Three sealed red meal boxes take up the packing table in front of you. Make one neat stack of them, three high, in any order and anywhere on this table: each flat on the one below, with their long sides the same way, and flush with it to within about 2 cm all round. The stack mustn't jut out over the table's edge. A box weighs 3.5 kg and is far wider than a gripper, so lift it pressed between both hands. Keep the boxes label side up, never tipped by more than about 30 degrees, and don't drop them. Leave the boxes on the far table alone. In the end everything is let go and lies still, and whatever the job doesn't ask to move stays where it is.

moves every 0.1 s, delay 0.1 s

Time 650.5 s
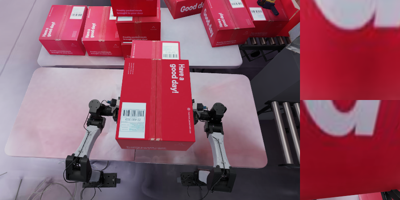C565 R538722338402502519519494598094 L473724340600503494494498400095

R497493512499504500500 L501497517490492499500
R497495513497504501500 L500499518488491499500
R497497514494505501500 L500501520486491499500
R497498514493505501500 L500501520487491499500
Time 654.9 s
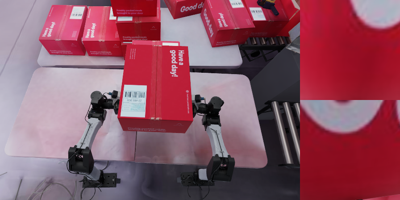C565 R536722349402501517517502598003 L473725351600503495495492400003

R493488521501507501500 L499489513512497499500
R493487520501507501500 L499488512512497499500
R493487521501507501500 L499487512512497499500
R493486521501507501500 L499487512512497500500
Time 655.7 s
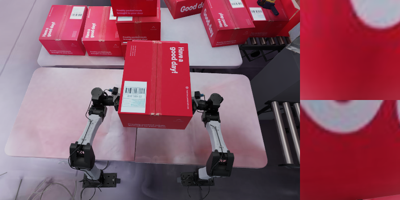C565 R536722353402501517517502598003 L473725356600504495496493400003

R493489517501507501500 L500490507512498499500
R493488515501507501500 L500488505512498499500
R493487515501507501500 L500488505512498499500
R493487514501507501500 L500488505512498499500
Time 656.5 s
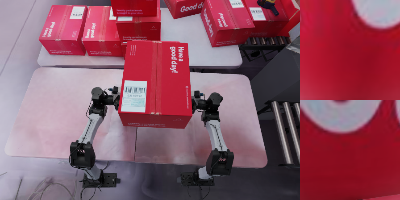C565 R536723354402501517517502598003 L473725356600504495496493400003

R492484511509505500500 L501486500520499499500
R492482509512505500500 L501485498523500499505
R491481507515504500500 L502483496526501499505
R491480505516504500505 L502483493528502499505
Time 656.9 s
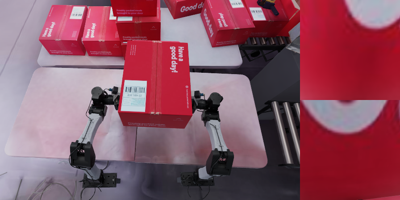C565 R536722354402501517517500598003 L473725357600504496496496400003

R491479504519504500505 L502482491529503499500
R490479501520503500511 L502482488528503500510
R490479499519503500510 L502483485528503500510
R490480497519504500516 L503483481527504500517
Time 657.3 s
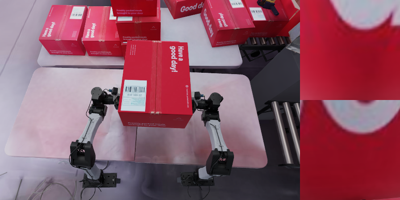C565 R536722353401501516516494599011 L473724357600504496495503400010

R490480496520504500511 L503482482526502499512
R490479494521505500516 L503482482527500499518
R490478492521505500511 L503481482528499498512
R490476490522505500517 L504479482529499498518
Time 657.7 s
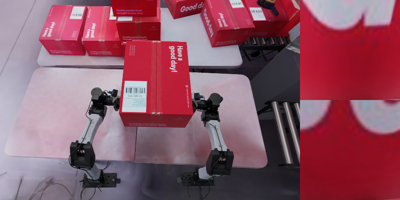C565 R536723352401501514514493599032 L473725354600504491491504400031

R490475490523505500511 L504478482530499498512
R490474493521506500511 L504477484528498498511
R490475496520507500505 L504478488526497498505
R490476499516507500500 L504480490523497498500
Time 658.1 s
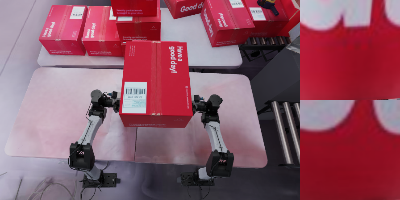C565 R536724350401501514513492599048 L472726352599504491490505401048

R491477502512508501500 L504482493519496499500
R491479503509508501500 L504484495516496499500
R491481505505508501500 L504486497512496499500
R492483507503509501500 L503488498510496499500
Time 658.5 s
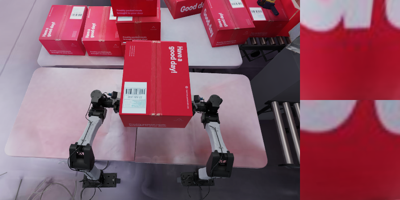C565 R536724350401501514514492599049 L472726352600504492492503400049

R492485508500509501500 L503491500507495499500
R492487510496510502500 L503493502505495499500
R493489511493510502500 L502496503501494499500
R493491513490511502500 L502498505498494499500
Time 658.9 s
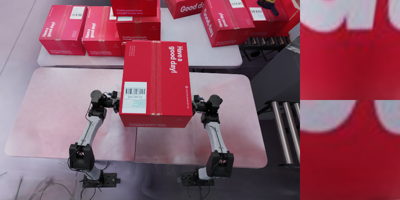C565 R536724350401501514514493599049 L472726352600504492492501400049

R493494515487511502500 L502501506495493500500
R493495517486512502495 L502502508495493500495
R493496518485512502495 L502503510494493500495
R492495521486512502486 L502502513497493500486
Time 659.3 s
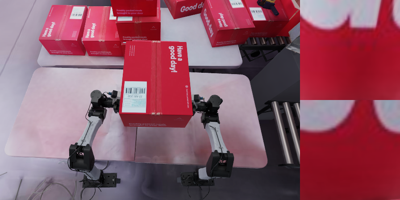C565 R536724350401501514514495599047 L472726352600504492492498400048

R492494523488512502489 L502501515498493500488
R492494525489512502483 L502501517500493500482
R491493527491511502488 L502500519502493500488
R491493529492511502483 L502501522503493499483
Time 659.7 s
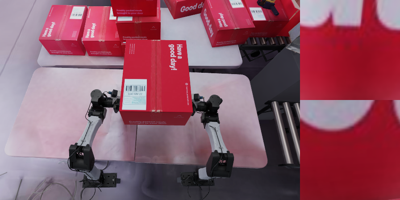C565 R535723351401501514514498599027 L472725352600504492492496400028

R491495531493511502489 L502502523504493499488
R491496531493511502487 L502503523504493499486
R490495530495511502492 L502503523505494500492
R490493527496511502500 L502501520505494500500
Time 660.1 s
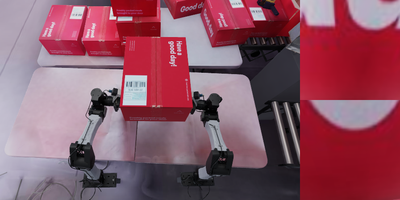C565 R535723353401501515515501599005 L473725354600503493493495400006

R491492524497511502500 L502501517505494500500
R491493521497510501500 L502501514505494500500
R491493521498510501500 L502502513506494499500
R491493521498510501500 L502502513505494499500
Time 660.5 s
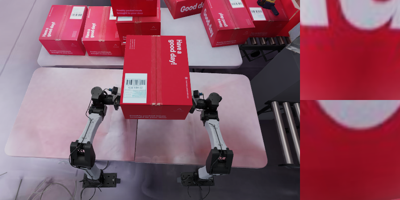C565 R535723354401501515515502599002 L473725356600503493493495400003

R491494521498510501500 L502502513505494499500
R491495521497510501500 L502503513505494500500
R491495521497510501500 L502504513506494500500
R491496521497510501500 L502504513506494500500
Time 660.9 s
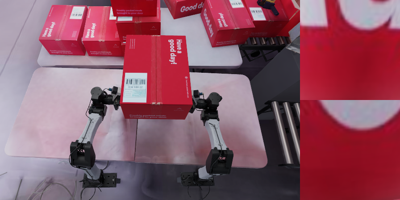C565 R535722354401501515515502599002 L473724356600503493493495400003

R491495521497510501500 L502504513505494500500
R491495521497510501500 L502504513505494500500
R491495521497510501500 L502503512505494500500
R492499520497510501500 L502508512505494500500
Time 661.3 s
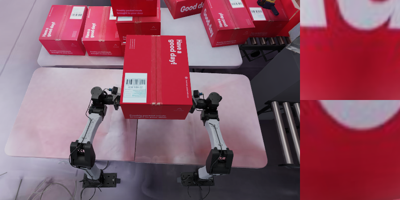C565 R535723354401501515515502599002 L473724356600503493493496400003

R493503519497510501500 L502511511505494499500
R493507518497510501500 L501515510504494499500
R494511517497510501500 L501520509504494500500
R495515516497510501500 L501523508503495500500
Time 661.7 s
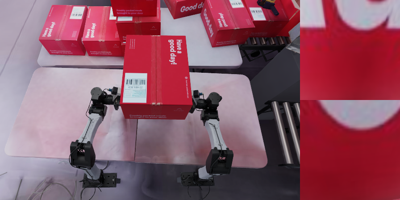C565 R535723354401501515515502599002 L473725356600503494494497400003

R495516515497510501500 L500525507503495500500
R496516514497509501500 L500525505503495500500
R496520512495509502505 L500528504502496500500
R498524510493508502505 L499532502500496500500
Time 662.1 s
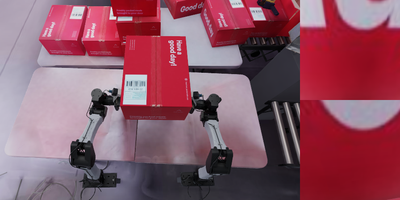C565 R535724355402500517517497598002 L473726356600503496496501400003

R499527508491508502500 L497535500498496500500
R501530507489508501500 L494537500496496501500
R504533508487508501500 L492538501495496501500
R504533510485508501500 L492535502495497501500
